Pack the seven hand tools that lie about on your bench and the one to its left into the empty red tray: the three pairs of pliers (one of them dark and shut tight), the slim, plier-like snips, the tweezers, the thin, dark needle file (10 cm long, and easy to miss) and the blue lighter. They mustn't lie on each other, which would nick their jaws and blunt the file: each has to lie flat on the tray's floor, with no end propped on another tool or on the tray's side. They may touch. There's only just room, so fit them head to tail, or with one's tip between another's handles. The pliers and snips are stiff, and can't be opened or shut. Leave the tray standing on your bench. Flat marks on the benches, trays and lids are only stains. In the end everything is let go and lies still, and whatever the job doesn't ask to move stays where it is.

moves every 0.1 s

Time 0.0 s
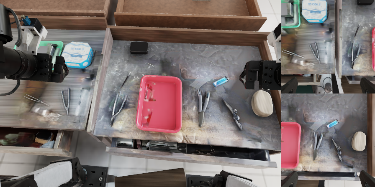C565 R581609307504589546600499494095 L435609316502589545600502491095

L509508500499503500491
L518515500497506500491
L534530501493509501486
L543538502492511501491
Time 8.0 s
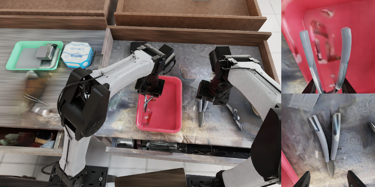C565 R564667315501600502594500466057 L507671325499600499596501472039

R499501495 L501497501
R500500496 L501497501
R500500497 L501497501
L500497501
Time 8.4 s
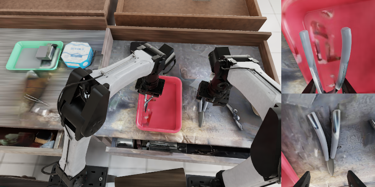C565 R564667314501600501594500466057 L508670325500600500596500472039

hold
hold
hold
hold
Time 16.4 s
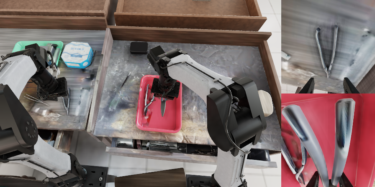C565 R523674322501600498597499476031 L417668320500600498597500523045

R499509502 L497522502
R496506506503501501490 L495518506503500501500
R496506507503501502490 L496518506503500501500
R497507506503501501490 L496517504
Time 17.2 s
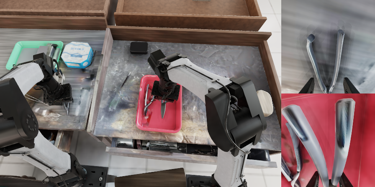C565 R523677322501600499597499475031 L417678321500600499598500522045

R497509505 L497503502
R498511504 L497502501
R498511504 L497501501
R498512504 L498501500
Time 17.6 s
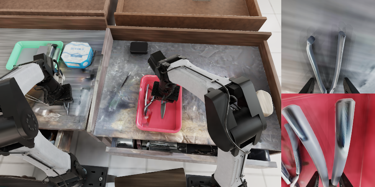C565 R523678322500600500597500475031 L417679321500600499598500522045

R498512504
R498512504
R498512503 L499500500500499500468
R498511503 L500500500500499500468
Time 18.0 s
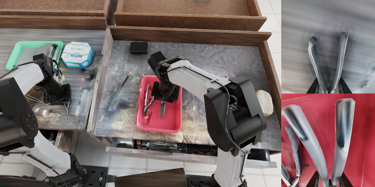C565 R523679322500600501597500475031 L416679321500600500597500522028

R498511502 L500500500500499500484
R498510502 L500500500500500500488
R498510502 L500500500500500500488
R499510501 L500500500500500500488
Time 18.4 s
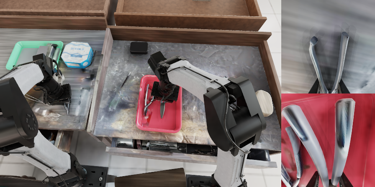C565 R522680323500600501597501475031 L416679321500600500597500523026

R500508501
R500505500
hold
hold
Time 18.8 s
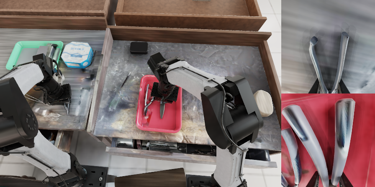C565 R522681323500600501597500475031 L416679321500600500597500523026

hold
hold
R500500500499500500514 L501486500
R500500500499500500507 L502473500
R499491501501500501500 L513448500
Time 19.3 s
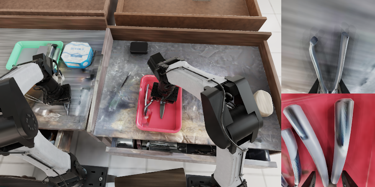C565 R522681323500600500597500475040 L417677320500600497597500523026

R499482502503499502500 L524426501501501501490
R498471502506499503500 L546421498503505501490
R498460503508499504500 L565428492502509501490
R503453502508501504500 L580452482499511500490
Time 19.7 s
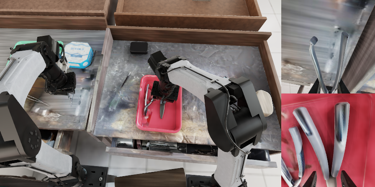C565 R522677323498600504597503475038 L432658322499600502599500513026

R509454500506502503500 L584469479497511500490
R527461495503499502500 L584481481498510500490
R544466492501496501500 L583484486500508500490
R562471488500489500500 L582485490503506500490
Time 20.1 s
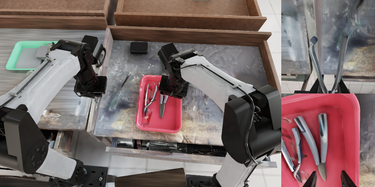C565 R532667323497600507596505473038 L461654316499600498600501494026

R571478481498481499500 L583487493503504499490
R573485478497473499506 L584493493502502500490
R572490477497467499506 L584496493501500500490
R570492478498464500507 L584499493501498500490
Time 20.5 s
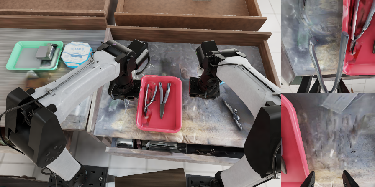C565 R558664318500600504599501487044 L490655313499600499599501484026

R569493479498462500500 L583500493502497499490
R569493480499464500506 L582506493502496499490
R568495481499466500500 L581511492501496499490
R561497482499472500500 L569521493501495500490
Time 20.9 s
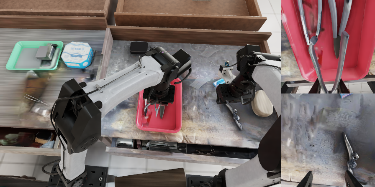C565 R584664313500600501599500511050 L518660310500600499598500481026

R553499484500477500500 L557530494501494500490
R533505489500481500500 L533529496501494500490
R518511495500484500500 L519524501502493499490
R504510499500487501500 L510508505503494497490
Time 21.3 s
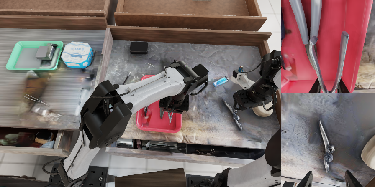C565 R596666309502600500597498524050 L528671307498600497599501485026

R499507500500491502500 L506500505504496498490
R498502501501494501500 L503498503503498499490
R498501501501496501500 L502497502
R498501500501497502500 L501497501
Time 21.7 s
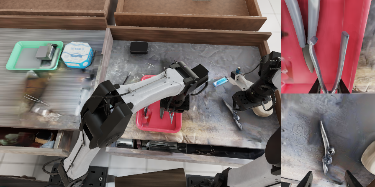C565 R596667309502600500596498529050 L529672308500600498599500486026

R497501500501497502500 L500496501
R497500500 L500496501
R498500500 L500496501
R498499501 L500496501
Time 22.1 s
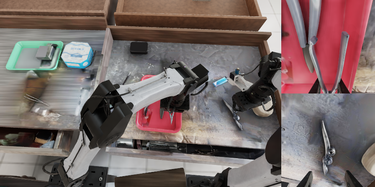C565 R596667309501600500595499531050 L529672308500600499599500488026

R498499500 L500496502
L500497501
L500497501
L501497500
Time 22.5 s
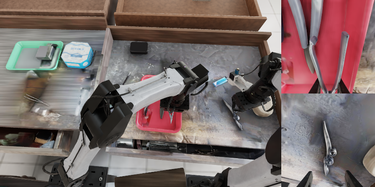C565 R596668309500600500595500531050 L529672309499600500599501488026

R500498501 L501497500
R501498501 L501497500
R502510500 L502499498
R504523499 L504502495
R503532499 L504504494
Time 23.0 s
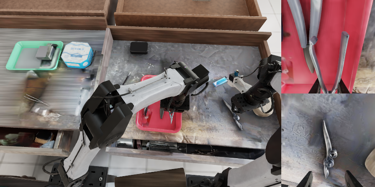C565 R596671308500600500595500530050 L529672308499600500599501487026

R503533502 L504507495
R503526505 L502507497
R502522506 L501509499
R502519505 L500512499
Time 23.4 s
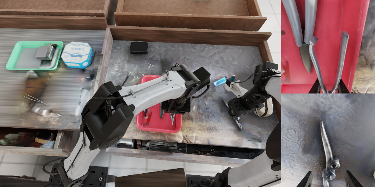C565 R596678308500600501595499530050 L530673307499600500599501487026

R501517504 L500514499
R501515502 L500514499
R501511502 L501512500
R500508501 L502512500
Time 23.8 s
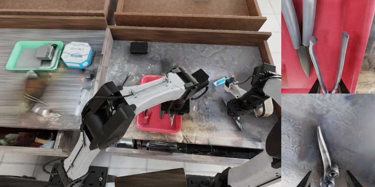C565 R597681308501600502595499530050 L530675307500600500599500487026

R500507500 L501513500
R499507499 L500514500
R499507498 L500515499
R499507498 L499516499
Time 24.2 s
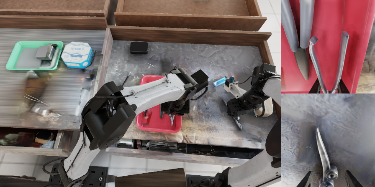C565 R597681309501600502595499530050 L530677307501600501599500487026

R499506498498500500465 L499516499
R499503499499500500465 L499516499
R500501500499500500481 L499515499
R500500500500501500489 L499514498
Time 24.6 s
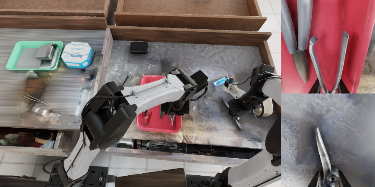C565 R597682308500600501595499530028 L531677307501600501599499487026

R500500500500500500489 L498514498
R500500500500500500489 L498514498
L498513498
L498513498
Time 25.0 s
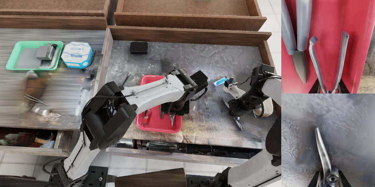C565 R597682308500600501595499530028 L531678307501600501599499487026

L498512498
L498510498
L499505499
hold
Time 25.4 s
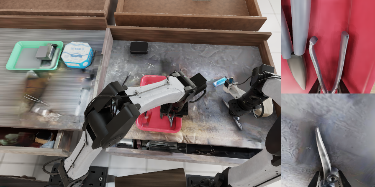C565 R597682308500600501595499530028 L530681307499600500599501488026

hold
hold
L500499499500501499514
L500499500500501499505
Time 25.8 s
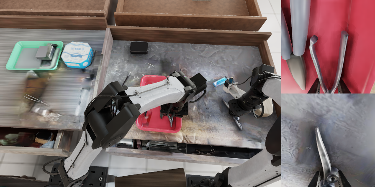C565 R597682308500600501595499530028 L530682307499600500599501488031

hold
L500497500
L500497500
L500497499
L500497500
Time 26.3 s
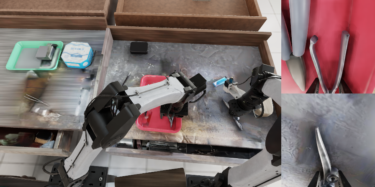C565 R597682308500600501595499530028 L530682307499600500599501488031

L501489500501500498500
L503479501502500496500
R499489500 L503468502503500494500
R498478500 L503460502504500493500
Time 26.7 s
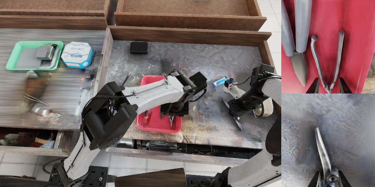C565 R596682308500600501595500530028 L531678307503600502599498487031

R483461500500503500490 L496458501503499495500
R469444502501506499490 L489460500501498497500
R447442505502510499490 L467466502500495500500
R434448503502515499490 L448469505500492501500
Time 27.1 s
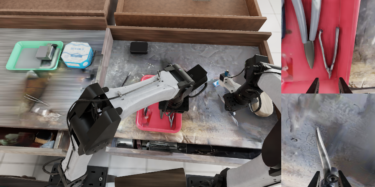C565 R585671310500600501596499530028 L527667307506600505599494489031

R426464498500522500490 L427474508500488501500
R424475495498528501490 L419477509501486501500
R425481498500533500490 L418484510502485501500
R425482502502537500490 L420488510502485501500
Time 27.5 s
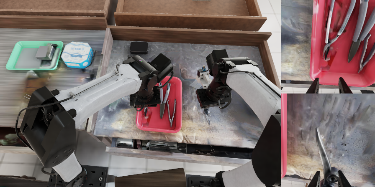C565 R558666310500600499599500514028 L500660310505600505600495507031

R425486504503539500490 L421493511503483502500
R425490505502540500490 L420495512503482502500
R425496505501539500490 L420496512504480503500
R425499505501538500490 L420496513504478503500
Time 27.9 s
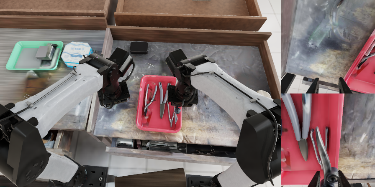C565 R532665311500600499599500485028 L473659313501600507595497530031

R433503505501533500490 L420497513504477503500
R441506505502528500490 L419498513504476504500
R464511505502523500490 L419499512504476504500
R481513506502518501490 L419499511503475504500
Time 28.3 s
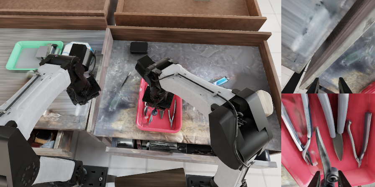C565 R514670310501600497593498464028 L446659316497600509582497557031

R492506507503513501490 L419499511503476504500
R497501507503509501490 L418499511502476505500
R499499505503506500490 L418500513502478505500
R501498503502504500490 L417500517502479505500
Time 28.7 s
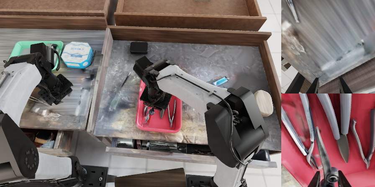C565 R512671312499600499591500457028 L420659318492599508561499579031

R501498502502503500490 L416499518502481505500
R502498502 L415499517502482505500
R501498502 L422501516501485505500
R501497502 L429503514501488504500
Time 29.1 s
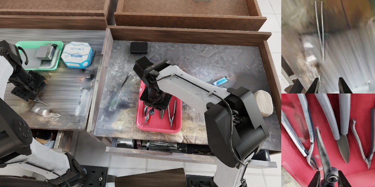C565 R512672312499600499590500456028 L395660322487599507543499590031

R501497502 L450508510500493503500
R501497502 L467512508500496503500
R501497501 L483510505
R501497501 L489505505
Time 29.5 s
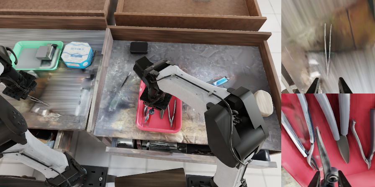C565 R513672312500600499589500455028 L386662323486599506538500592031

R501497501 L491503504
R500497501 L492503503
R500497500 L492503503
R500497500 L492503502
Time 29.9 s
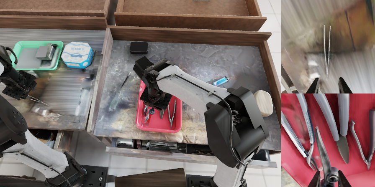C565 R513671312500600500589500455028 L385663324485599506538500592031

R500498500 L493502502
R500498500 L494500502
L496498502
L498498502
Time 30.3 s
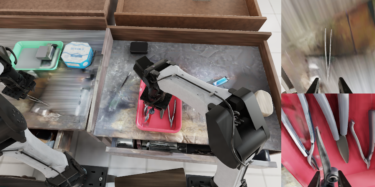C565 R513671312500600500589500455028 L384663324484599506538501593031

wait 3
R498505500 L498503500
R496511499 L495507499
R496514499 L494516499
R497516500 L495524499
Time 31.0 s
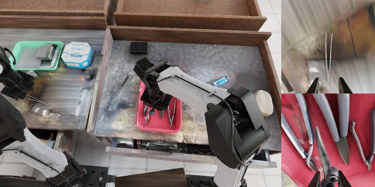C565 R513673312499600500589501455028 L382665325483598507537500593031

R497515501 L499530499
R497514501 L503533497
R497513501 L503529497
R497514500 L503524498
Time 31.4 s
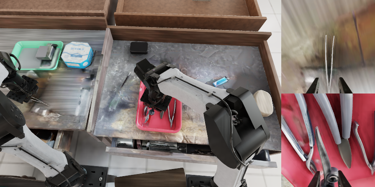C565 R513674312498600502589502455028 L381673325484598506538501593031

R498515499 L502520498
R498515498498500498490 L503518498
R499516498497500498490 L503516497
R499517499497500498490 L504515496
